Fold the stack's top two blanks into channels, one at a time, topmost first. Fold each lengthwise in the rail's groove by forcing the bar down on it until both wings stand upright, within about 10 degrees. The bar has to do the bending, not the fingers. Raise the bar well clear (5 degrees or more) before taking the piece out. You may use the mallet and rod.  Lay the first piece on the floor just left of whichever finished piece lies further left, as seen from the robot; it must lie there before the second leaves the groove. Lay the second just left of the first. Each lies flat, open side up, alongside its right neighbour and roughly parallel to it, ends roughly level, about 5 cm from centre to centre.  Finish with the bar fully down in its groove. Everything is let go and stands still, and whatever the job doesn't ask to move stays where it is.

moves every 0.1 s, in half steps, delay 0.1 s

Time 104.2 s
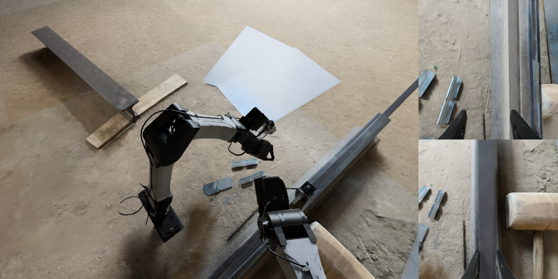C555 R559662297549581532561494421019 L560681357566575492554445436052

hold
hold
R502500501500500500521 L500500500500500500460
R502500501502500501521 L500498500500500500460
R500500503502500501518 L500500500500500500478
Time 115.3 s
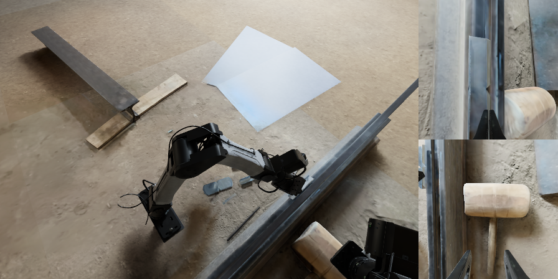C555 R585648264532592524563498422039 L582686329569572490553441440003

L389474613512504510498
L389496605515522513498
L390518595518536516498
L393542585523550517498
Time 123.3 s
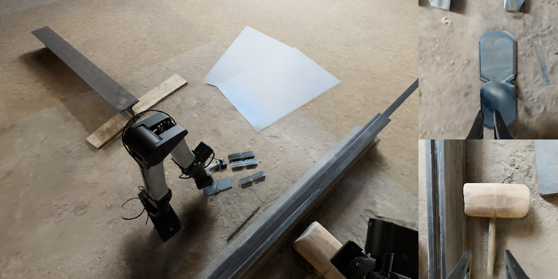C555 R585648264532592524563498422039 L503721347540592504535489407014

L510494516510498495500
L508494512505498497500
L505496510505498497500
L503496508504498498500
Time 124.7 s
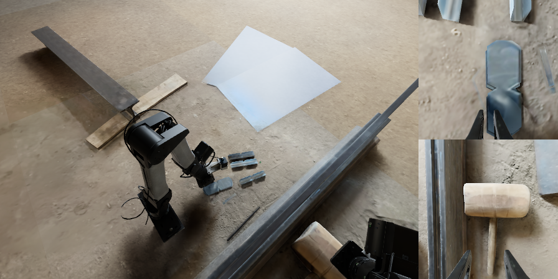C555 R585648264532592524563498422039 L505720349542591508535491407014

L497520497
L497522497
L498518499
L498516499
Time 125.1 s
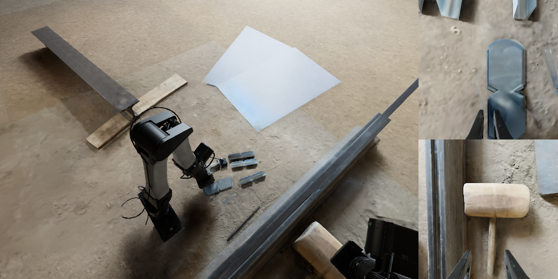C555 R585648264532592524563498422039 L505723349542591508536491407014

L498512499
L497512497
L495512496
L495512496
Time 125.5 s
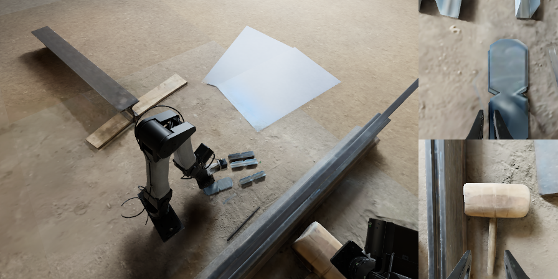C555 R585648264532592524563498422039 L505724349542590508536492407014

L495512496
L494512495
L494512495
L500500500500500500500
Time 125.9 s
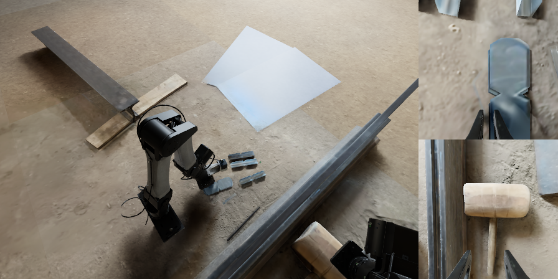C555 R585648264532592524563498422039 L505725349542590509536492407014

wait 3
L500502497
L502502494
L503502490
L506502484
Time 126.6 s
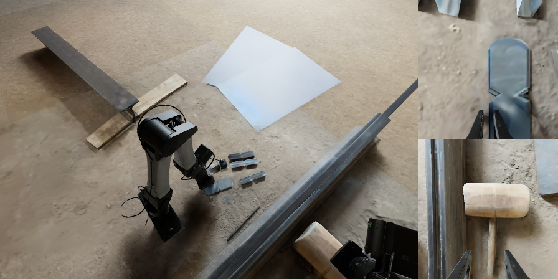C555 R585648264532592524563498422039 L505725349542590509537492407013

L508502478
L508504472
L505504473
L502504476
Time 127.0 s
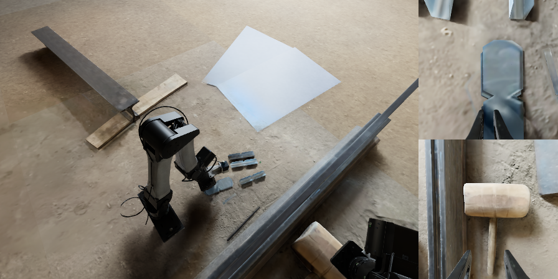C555 R585648264532592524563498422039 L507725347543590510536493407013

L500504479
L497504482
L495502485
L495502488
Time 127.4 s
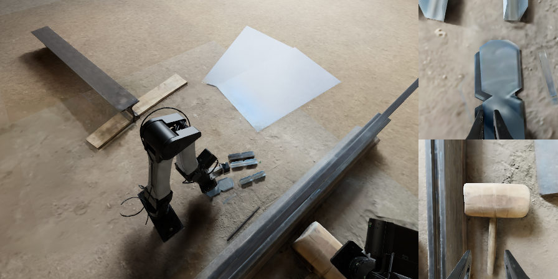C555 R585648264532592524563498422039 L508725346543590510537493407013

L493494486
L495486488
L495480488
L496478489
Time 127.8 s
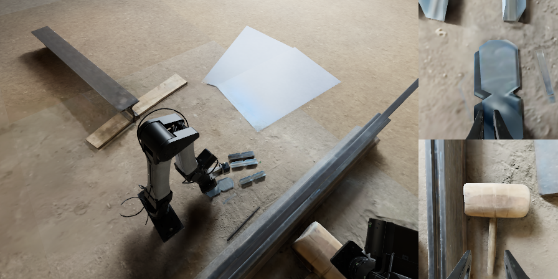C555 R585648264532592524563498422039 L508723345543590510537493407013

L494488489
L492496488
L494502489
L497502492
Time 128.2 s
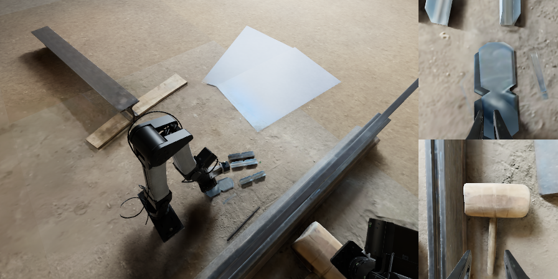C555 R585648264532592524563498422039 L507721345542590510537493407013

L500500494
L500500494
L501500496
hold
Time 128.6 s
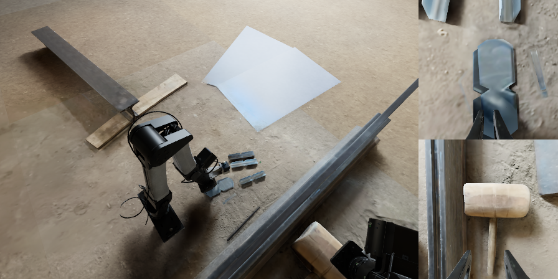C555 R585648264532592524563498422039 L507721344542590509537492407013

hold
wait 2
L505500494504498501540
L508502491509496502540
L509504489515492505530
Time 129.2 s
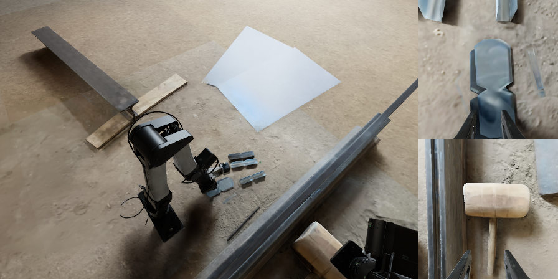C555 R585648264532592524563498422039 L508721342542591508535492407052

L508504497519488506509
L509504505519486506505
L506502511519484506500
L504504514517484504500
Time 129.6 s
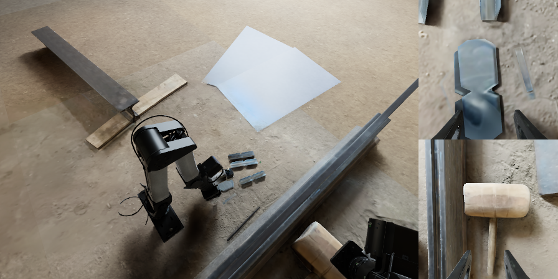C555 R585648264532592524563498422039 L510722339539591514536499407060

L500506513515486505500
L495510515510488503500
L491514513507490504500
L491516511506492502500
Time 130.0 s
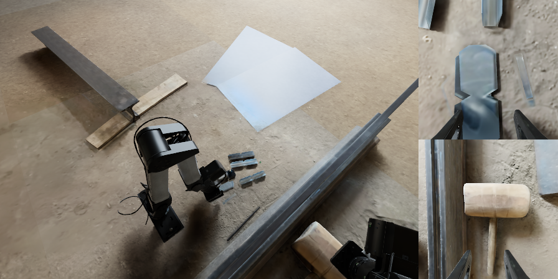C555 R585648264532592524563498422039 L511722339538591519539503408060

L492516509506494502500
L494514510506496502500
L497512510506496502500
L497512510504496501500
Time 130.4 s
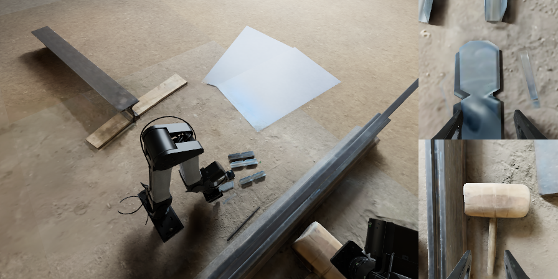C555 R585648264532592524563498422039 L510724339537591519540503408060

L495512509504496501500
L495510509
L493510508
L493508508
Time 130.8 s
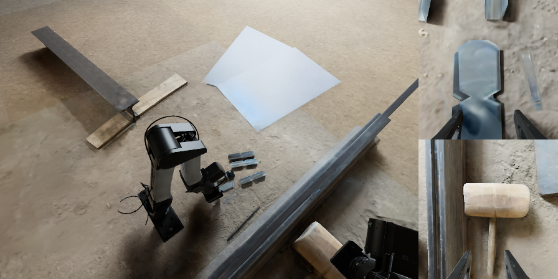C555 R585648264532592524563498422039 L511725339538590520540503408060

L492508506
L492508506
L492508506
L492506506
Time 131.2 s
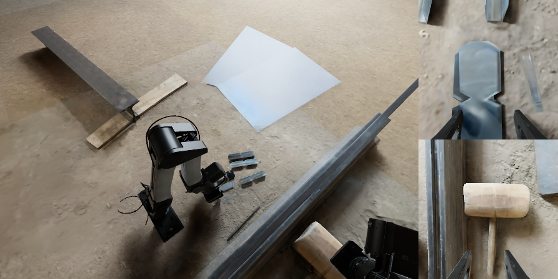C555 R585648264532592524563498422039 L511725339538590520540503409060

L492506506
L492506506
L492506506
L492502506
L492498506
L490494505
L490490505
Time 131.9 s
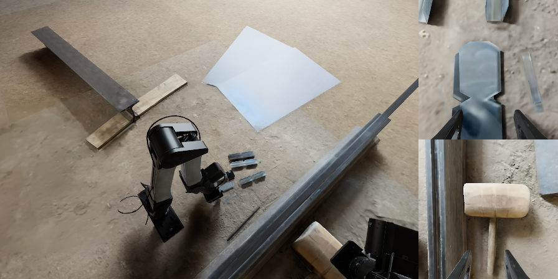C555 R585648264532592524563498422039 L511725339538590521540504409060

L492490506
L495490506
L496494505
L498494506
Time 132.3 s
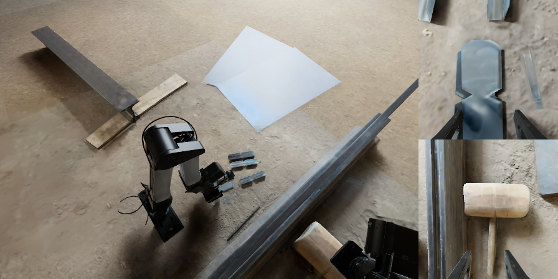C555 R585648264532592524563498422039 L510724339537591521541504409060

L500494506
L502492507
L503492508
L503494508
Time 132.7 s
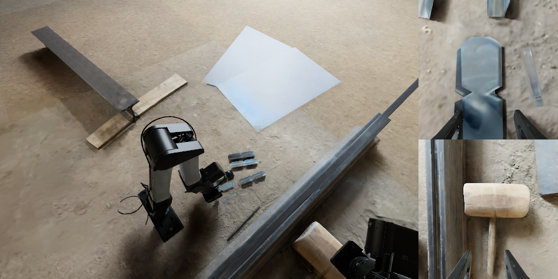C555 R585648264532592524563498422039 L510724339537591521541504409060

L503496505
L502498504
L502498504
L503498503
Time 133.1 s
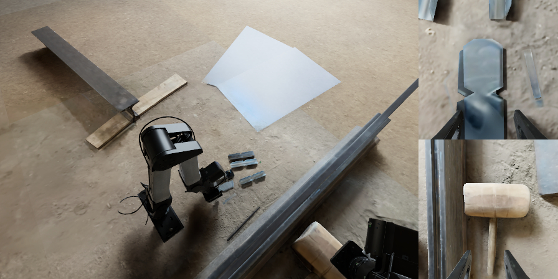C555 R585648264532592524563498422039 L510724340536591521541505409060

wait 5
L499502502
L496502502
L495504503
L495504503
L494504500
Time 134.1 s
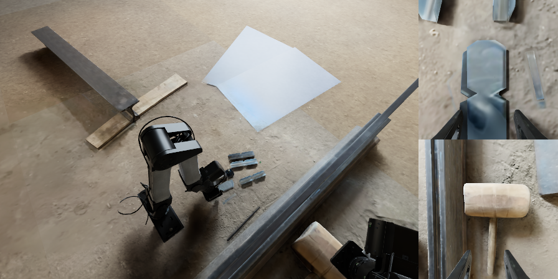C555 R585648264532592524563498422039 L510723341536590522542505409060

L497504497
L495506496
L497506495
L495506496
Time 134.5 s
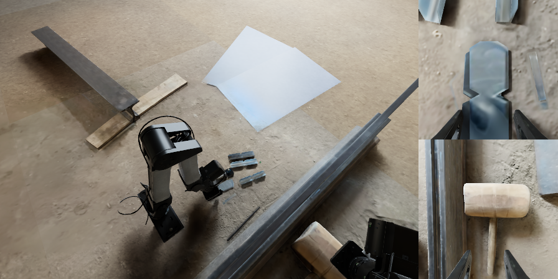C555 R585648264532592524563498422039 L510723341537590523542506409060

L494506495
L492506493
L492506493
L495504496
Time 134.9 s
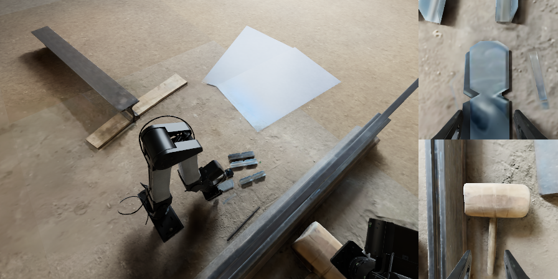C555 R585648264532592524563498422039 L509724341537590523542506409060

hold
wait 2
L500502500
L498506499
L498508499
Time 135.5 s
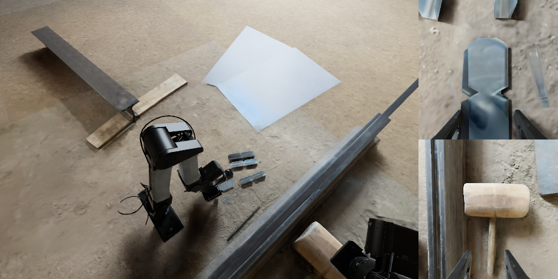C555 R585648264532592524563498422039 L509724341536591522541506409060

L498508499
L500506500
L500504500
hold
